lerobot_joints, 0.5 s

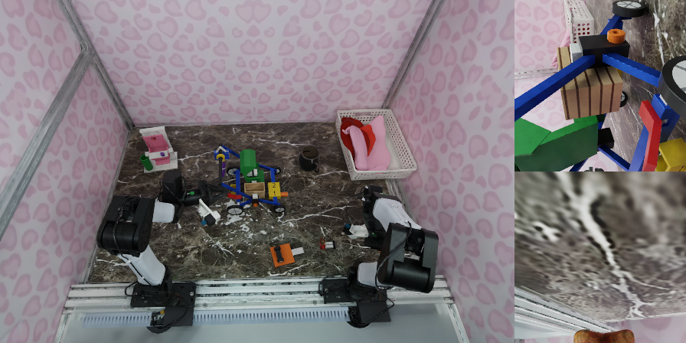R joints -15 77 37 -58 29 -73, 128 -421 51, -26 -43 -87, 87 -49 -2, 23. L joints -6 97 31 38 64 116, 318 118 115, 29 -93 -21, -6 20 -98, 0. Camera -178 11 986, 55 -1 -83, -2 -100 0
{"right_j1.pos": -14.9, "right_j2.pos": 77.0, "right_j3.pos": 36.6, "right_j4.pos": -58.2, "right_j5.pos": 28.5, "right_j6.pos": -73.2, "right_grip.pos": 24, "left_j1.pos": -6.4, "left_j2.pos": 97.0, "left_j3.pos": 30.9, "left_j4.pos": 37.9, "left_j5.pos": 63.7, "left_j6.pos": 116.4, "left_grip.pos": 0}

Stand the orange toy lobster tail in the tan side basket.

{"right_j1.pos": -15.0, "right_j2.pos": 75.9, "right_j3.pos": 37.7, "right_j4.pos": -59.4, "right_j5.pos": 28.6, "right_j6.pos": -73.3, "right_grip.pos": 0, "left_j1.pos": -6.4, "left_j2.pos": 97.0, "left_j3.pos": 30.9, "left_j4.pos": 37.9, "left_j5.pos": 63.7, "left_j6.pos": 116.4, "left_grip.pos": 0}
